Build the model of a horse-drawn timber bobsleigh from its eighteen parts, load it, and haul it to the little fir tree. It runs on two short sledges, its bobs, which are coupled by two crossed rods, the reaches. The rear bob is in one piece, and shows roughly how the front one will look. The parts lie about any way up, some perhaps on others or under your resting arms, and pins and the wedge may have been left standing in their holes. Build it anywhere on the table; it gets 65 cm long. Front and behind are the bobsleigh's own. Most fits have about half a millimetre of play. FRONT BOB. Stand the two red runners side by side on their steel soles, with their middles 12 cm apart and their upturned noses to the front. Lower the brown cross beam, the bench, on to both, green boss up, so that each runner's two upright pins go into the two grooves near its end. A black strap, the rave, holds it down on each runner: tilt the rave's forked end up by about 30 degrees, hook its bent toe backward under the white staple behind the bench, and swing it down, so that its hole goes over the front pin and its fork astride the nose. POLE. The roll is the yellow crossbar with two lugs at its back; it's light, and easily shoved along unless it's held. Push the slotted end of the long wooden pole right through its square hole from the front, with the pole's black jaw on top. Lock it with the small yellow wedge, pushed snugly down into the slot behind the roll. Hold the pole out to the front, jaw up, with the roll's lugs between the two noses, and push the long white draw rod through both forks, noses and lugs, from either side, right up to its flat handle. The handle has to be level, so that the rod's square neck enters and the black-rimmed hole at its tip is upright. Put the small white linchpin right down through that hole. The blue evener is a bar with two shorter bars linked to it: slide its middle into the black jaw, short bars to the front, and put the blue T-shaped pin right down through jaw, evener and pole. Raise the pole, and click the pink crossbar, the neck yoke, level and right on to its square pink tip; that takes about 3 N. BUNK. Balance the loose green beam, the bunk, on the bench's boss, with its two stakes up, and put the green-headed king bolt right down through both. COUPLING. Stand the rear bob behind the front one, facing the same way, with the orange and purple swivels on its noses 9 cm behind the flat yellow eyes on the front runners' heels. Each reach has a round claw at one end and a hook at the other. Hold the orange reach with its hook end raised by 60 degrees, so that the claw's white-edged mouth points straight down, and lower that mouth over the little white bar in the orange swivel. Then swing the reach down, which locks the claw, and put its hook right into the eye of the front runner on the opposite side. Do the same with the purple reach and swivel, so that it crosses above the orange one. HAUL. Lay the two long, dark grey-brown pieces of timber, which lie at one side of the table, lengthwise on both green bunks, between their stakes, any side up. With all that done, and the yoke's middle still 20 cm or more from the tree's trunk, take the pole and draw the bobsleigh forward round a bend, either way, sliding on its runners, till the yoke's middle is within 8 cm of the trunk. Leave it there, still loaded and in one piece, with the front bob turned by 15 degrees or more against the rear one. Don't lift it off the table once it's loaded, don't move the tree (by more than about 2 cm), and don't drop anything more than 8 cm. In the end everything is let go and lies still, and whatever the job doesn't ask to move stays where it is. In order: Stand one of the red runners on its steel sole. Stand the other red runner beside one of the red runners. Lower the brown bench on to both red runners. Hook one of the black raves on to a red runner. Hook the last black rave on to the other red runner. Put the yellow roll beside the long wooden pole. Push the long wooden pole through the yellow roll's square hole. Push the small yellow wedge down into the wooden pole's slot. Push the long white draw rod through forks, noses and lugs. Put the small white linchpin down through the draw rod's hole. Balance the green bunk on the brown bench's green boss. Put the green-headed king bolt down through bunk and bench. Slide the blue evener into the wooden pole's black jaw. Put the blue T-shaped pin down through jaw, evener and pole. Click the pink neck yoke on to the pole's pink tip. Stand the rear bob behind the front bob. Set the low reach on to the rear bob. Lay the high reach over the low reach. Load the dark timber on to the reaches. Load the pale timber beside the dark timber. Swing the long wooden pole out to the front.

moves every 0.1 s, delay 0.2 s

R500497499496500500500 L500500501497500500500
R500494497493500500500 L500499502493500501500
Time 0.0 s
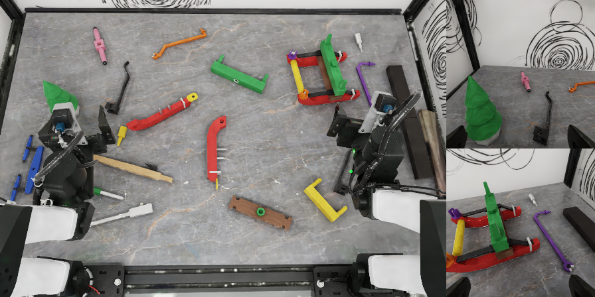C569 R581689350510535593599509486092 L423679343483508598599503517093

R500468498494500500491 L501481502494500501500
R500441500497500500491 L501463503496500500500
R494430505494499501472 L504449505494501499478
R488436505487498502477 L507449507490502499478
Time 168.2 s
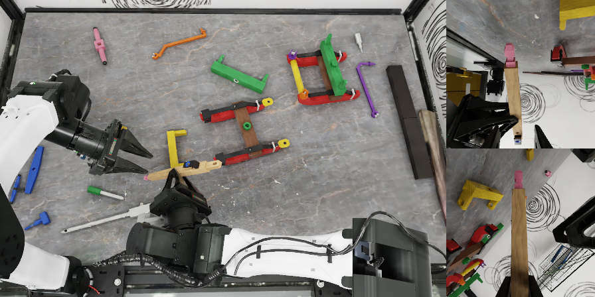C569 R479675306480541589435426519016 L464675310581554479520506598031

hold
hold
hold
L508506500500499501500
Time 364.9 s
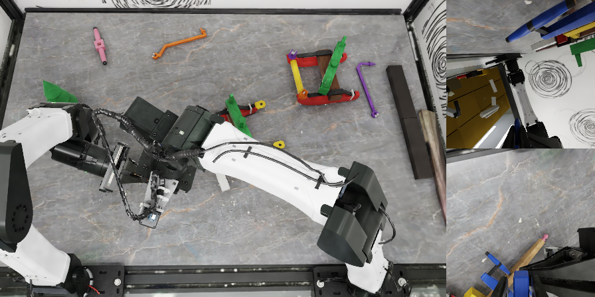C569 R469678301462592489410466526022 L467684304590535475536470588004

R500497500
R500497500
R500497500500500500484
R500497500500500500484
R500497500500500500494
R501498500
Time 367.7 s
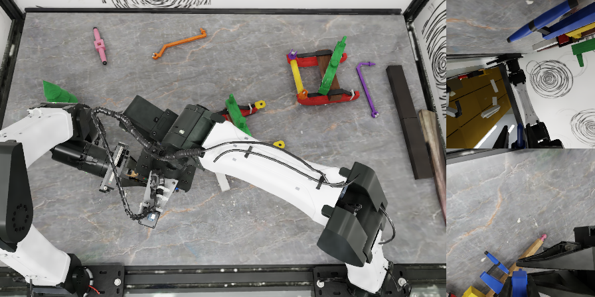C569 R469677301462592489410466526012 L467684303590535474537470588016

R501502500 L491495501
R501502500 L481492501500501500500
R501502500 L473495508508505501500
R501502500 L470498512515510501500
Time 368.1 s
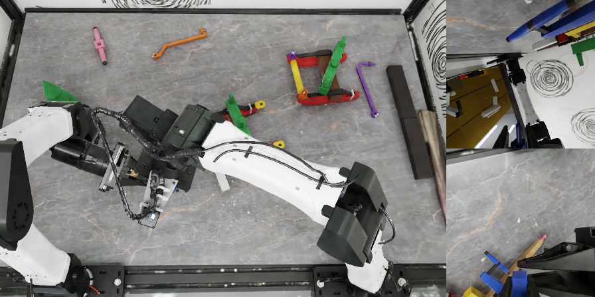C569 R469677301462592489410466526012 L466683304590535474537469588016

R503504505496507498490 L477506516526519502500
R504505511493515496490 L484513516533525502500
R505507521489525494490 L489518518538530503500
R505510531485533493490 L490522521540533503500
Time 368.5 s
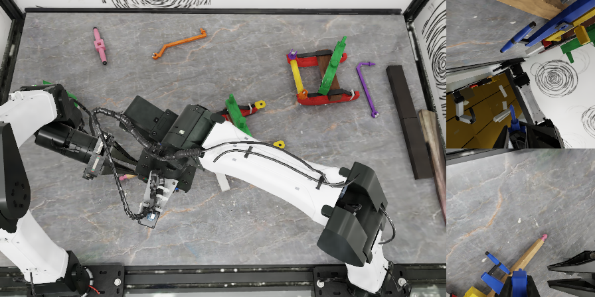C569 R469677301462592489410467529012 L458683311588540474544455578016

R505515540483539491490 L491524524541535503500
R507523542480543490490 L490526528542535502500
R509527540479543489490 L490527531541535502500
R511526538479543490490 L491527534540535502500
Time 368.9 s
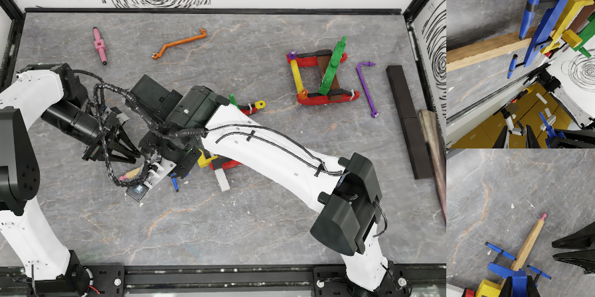C569 R470676311462592492423474558012 L455689319577554467564434539016

R509524533482537492490 L492524533536532502500
R507524529484532494490 L493521531532529502500
R505528516488521495490 L494517525525523502500
R504532506490513496490 L496513521520518502500
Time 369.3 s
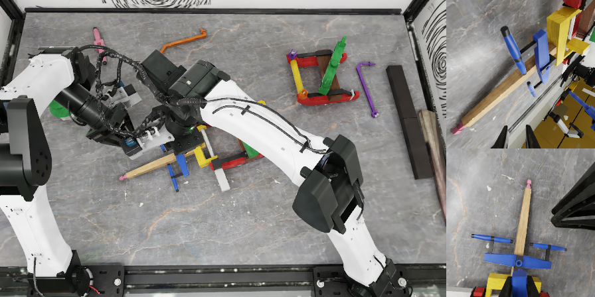C569 R473681324466594492452490587012 L453695329565567466570429493016

R501527499493506497490 L497510514514512502500
R500522499495503498490 L498507509509507501500
R498515501497502499490 L499505507506504501500
R498514501497501499490 L499504507505503500500
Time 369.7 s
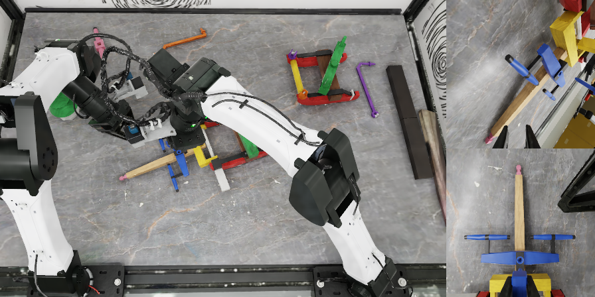C569 R475686326468594490465498594011 L452698334559574467568432471016

R498514500497500499490 L500504507505502500500
R499514500497500499490 L500504506504501500500
R499513500497500499490 L500503505504501500500
R500511500 L500502503
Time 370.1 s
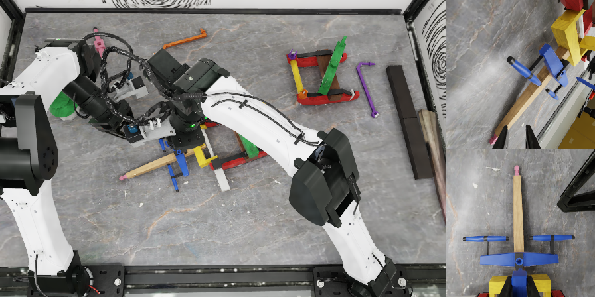C569 R475687326467594490466498594011 L452698334558574467567433468016

R500507500
hold
hold
hold
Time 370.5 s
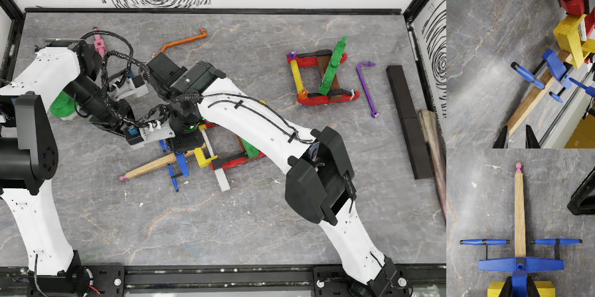C569 R474690326468594488466500594011 L452699336558575469567434465016

L501499498
L501500498
hold
hold
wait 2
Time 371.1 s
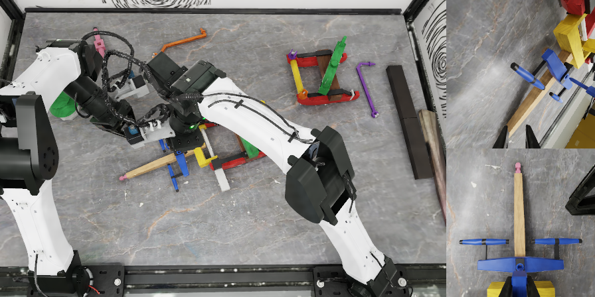C569 R474690326468594488466500594011 L452699335558575469567434465016

hold
R500500499501500499490
R500501498501500498490
hold
R501501499501499497490
R502501500502499496490
R502500500502499496490
R502499500502499496490
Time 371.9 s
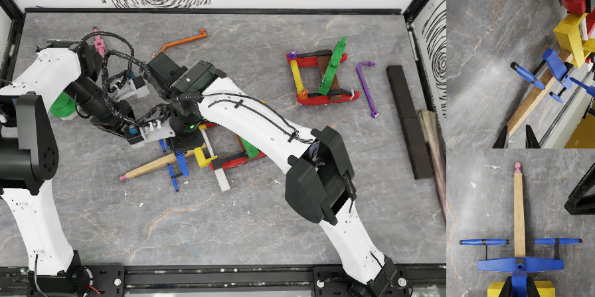C569 R474690327468594488466501594011 L452699335558575469567434465016

R501499499502499496490
R501499499502499497490
R501501498501499497490
R502501499
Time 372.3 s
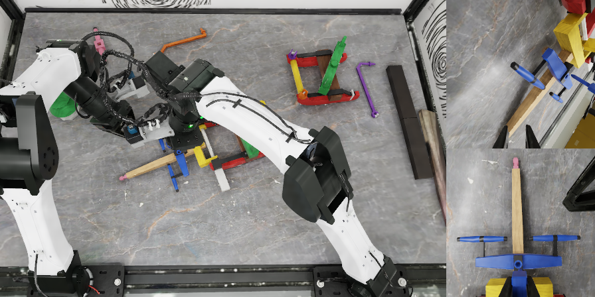C569 R475690327471595490466500594011 L452699335558575469567434465016

R501501501501500498490
hold
R500500501501500498490
hold
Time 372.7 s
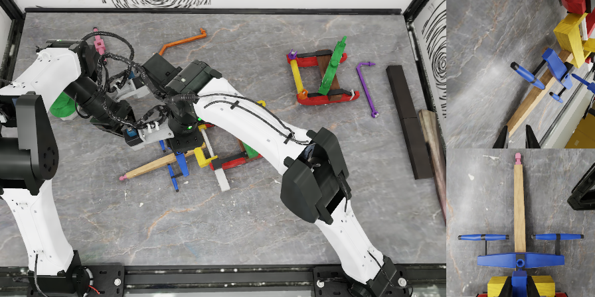C569 R475690327474596490466500594011 L452699335558575469567434465016

R499500500501500498490
hold
hold
hold
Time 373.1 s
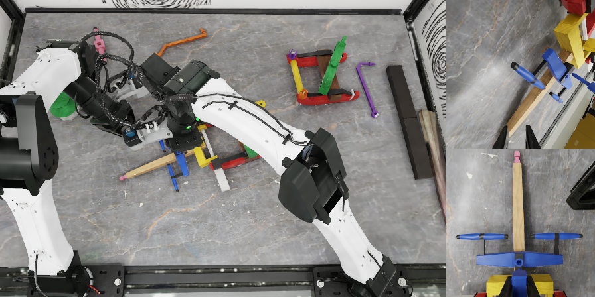C569 R475690327476597491465500594011 L452699335558575469567434465016

hold
hold
hold
R500500501500500501490
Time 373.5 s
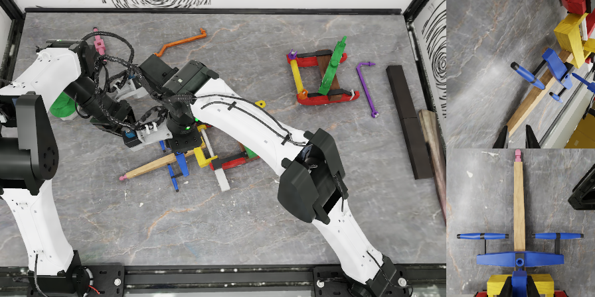C569 R475690327477597492465500594011 L452699335558575469567434465016

R500499502499500502490
R500499502
R500499501499500503490
R498499500499500504490
R499500499498500504490
R499498499498500504490
R500496500498500504490
R501495500499500504490
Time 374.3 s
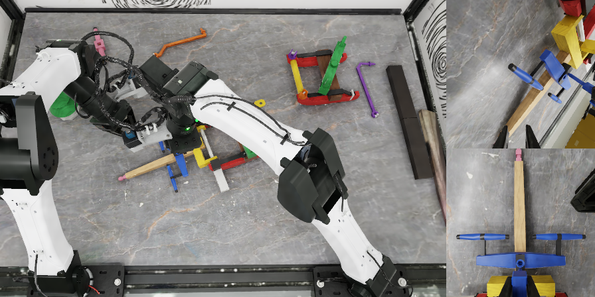C569 R475691326475596490465501594011 L452699335558575469567434465016

R501494500500500503490
R501494500500500503490
R499495501
R499497499499499503490
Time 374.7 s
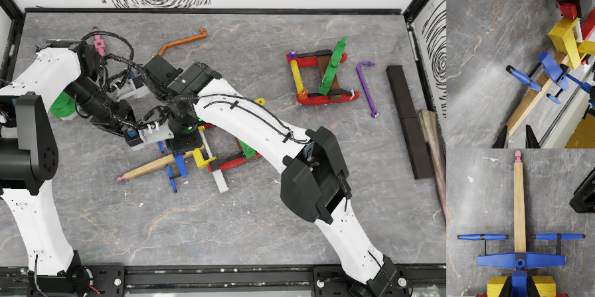C569 R475691327472595489466501594011 L452699335558575469567434465016

R499499499
R499498500
R499497500499500503490
R499496500499500503490
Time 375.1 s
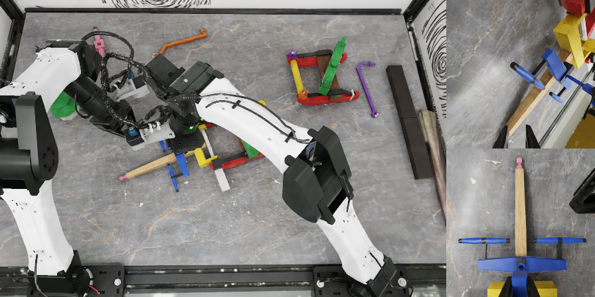C569 R475691326471595488465501594011 L452699335558575469567434465016

R499497500499500503490
R499496500
R500497499500500503490
R500498500
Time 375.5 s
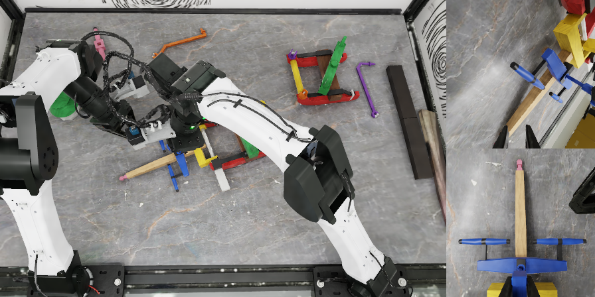C569 R475691326469594487465502594011 L452699335558575469567434465016

hold
R498499502
R498501502
R499501501
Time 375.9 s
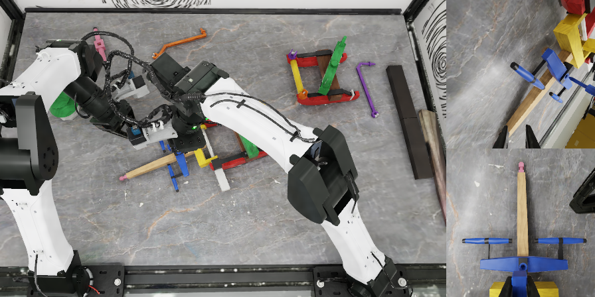C569 R475690326467594486465502594011 L452699335558575469567434465016

hold
hold
hold
hold
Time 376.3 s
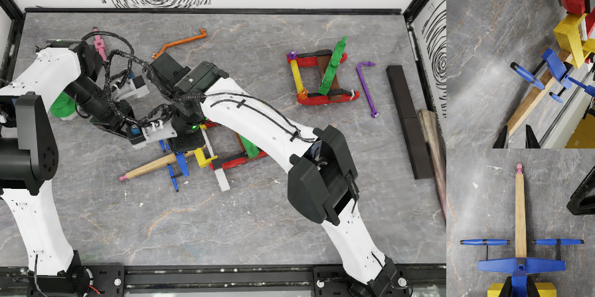C569 R475690326467593487465501594011 L452699335558575469567434465016

R500501500
R500502500
R500503501
R500504501
R500505501
R500506501
R500508501
R500510501
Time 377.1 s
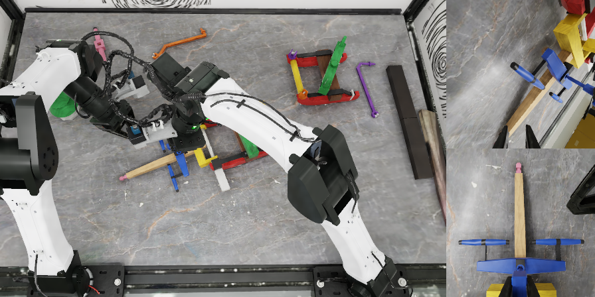C569 R475691326466593487466501594011 L452699335558575469567434465016

R501511501
R501511501
R501511501
R501510501
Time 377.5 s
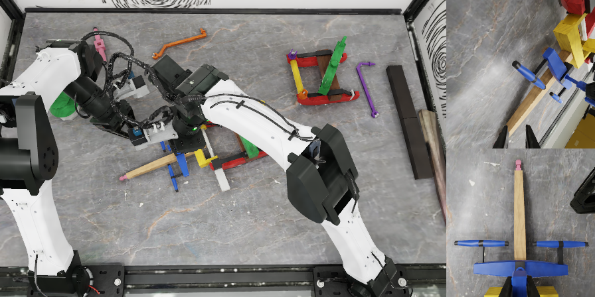C569 R475693326466593487466501594011 L452699335558575469567434465016

R501509501
R502509501
R501506500
R501503500
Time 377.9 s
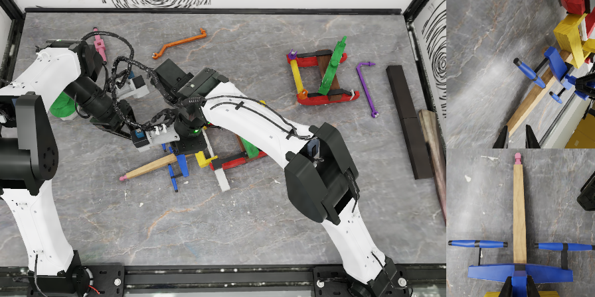C569 R475697327467593487466501594011 L452699335558575469567434465016

hold
hold
R501501500500500499514
R501501500500500499512
R501501500500500499510
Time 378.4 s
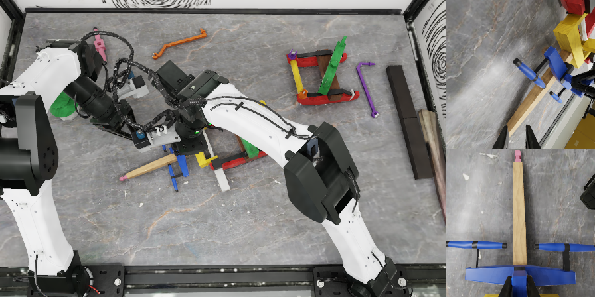C569 R476698327466593487466501594012 L452699335558575469567434465016

hold
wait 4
R506490500499500499500 L493507513502497507500
R512479499498500498500 L487514526505494514500
R514464504499501500500 L477520547510488523509
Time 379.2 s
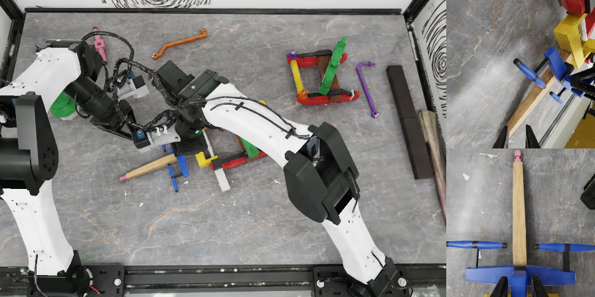C569 R476698327466593486466501594023 L452699335558575469567434465016

R514452508501502502500 L469525564514484529509
R530446516502509503500 L463526573516480531519
R546445521502516503500 L460527575515476530515
R565448522501524503500 L459522573516473529516
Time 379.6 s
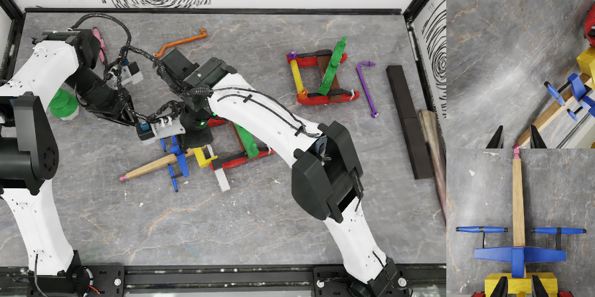C569 R480690329467593487468502595023 L447701348547587484580451467027

R576455520499529503500 L458516574518472527508
R580463512498531503500 L457507577521469526500
R578467507499532503500 L455501583524466524500
R577472498499534504500 L453492586527462522500
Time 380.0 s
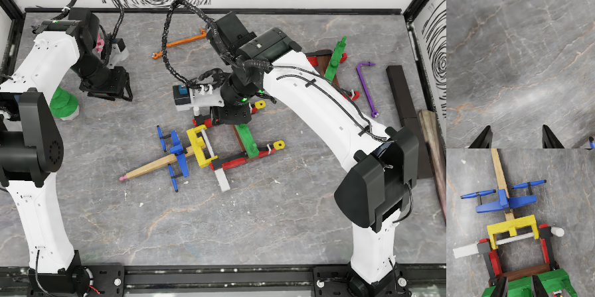C569 R501672337462592498491498600023 L438704367525597506595476482046

R577473494500535505500 L452486587530460520500
R578479487501537506500 L456485577529464516500
R578482483502538506500 L461485569527468513500
R574492474502540506500 L470500552519477509500
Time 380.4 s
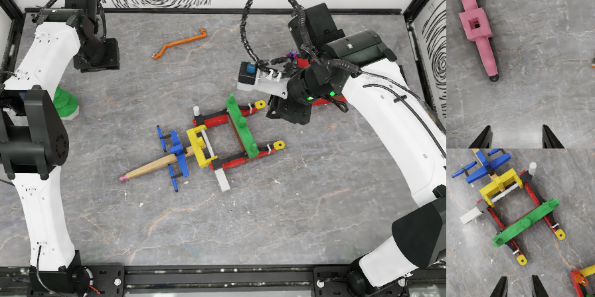C569 R530662335460591512526499597023 L428700388501595533599495510046

R571497469503541507500 L476512541513485507500
R560505468503538506500 L482515527508491505500
R551508470503535506500 L485511520506493505500
R535510480503527505500 L486503518506494505500
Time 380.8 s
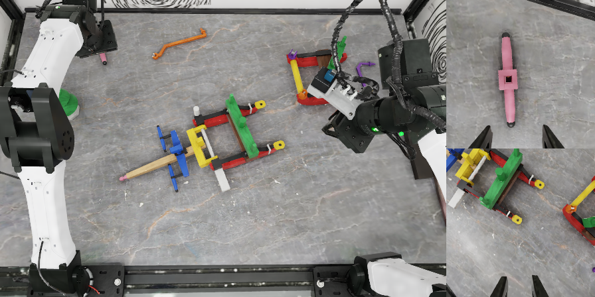C569 R556659323464588531564499577023 L423700400489589545596498527046

R526512487502522504500 L487498518507495505500
R513508498501513502500 L487498517507495504500
R506505505501507502500 L488501515506496504500
R503503509501504501500 L489501513505496504500
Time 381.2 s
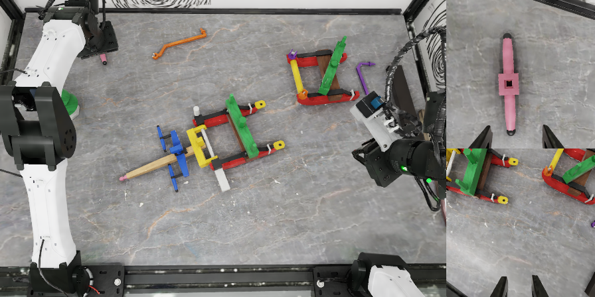C569 R568661313471586542582500557023 L422701401488589545596498529046

R503503509501503501500 L492501510504497503500
R502503509 L495499506502498502500
R502502509 L499498503
R501502508 L500498501
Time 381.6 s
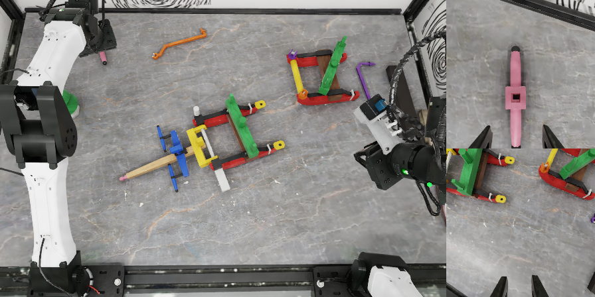C569 R568661312472586543584500554023 L419702404483586548595500532046

R501502505
R500502503 L501501498
L501501498
L501501498
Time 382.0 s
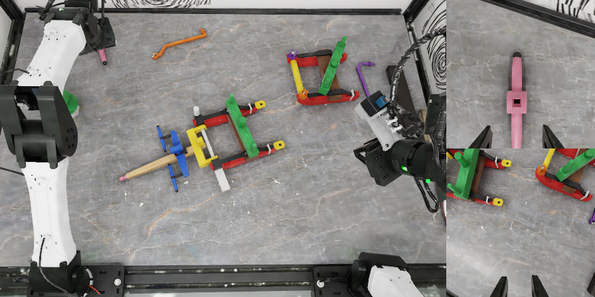C569 R569662314472585544585501553023 L419701405482585549594501533046

L501501498
L501501498
L501501498
L501501498
L501501498
L501501498
L501501498
hold
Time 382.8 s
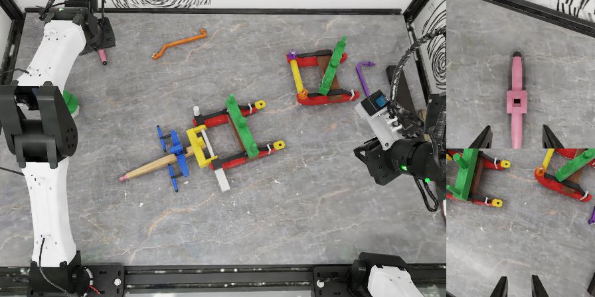C569 R569662315472585545585501552023 L419701405482586549594501533046

hold
L499510503
L497518507
L495525511
L494527515
L494519516
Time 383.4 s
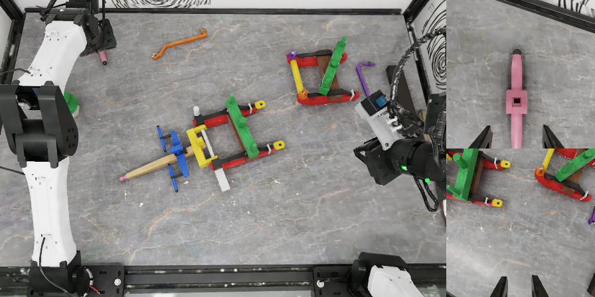C569 R569662315472585545585501552023 L419704405483586547594501533046

L495510516503500500500
L497501513504501500500
L498499509503501500500
L498500505502501500492
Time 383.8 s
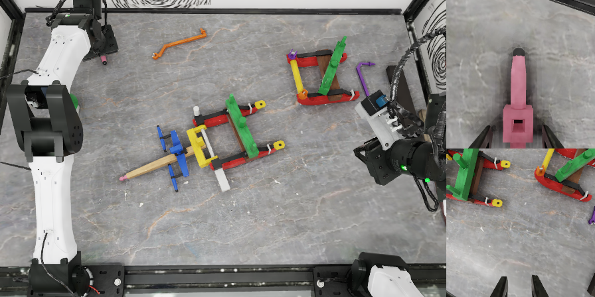C569 R569662315472585545585501552023 L417712408483587546594501534046

L498500505502501501492
L498500505
L498500505
L498501504
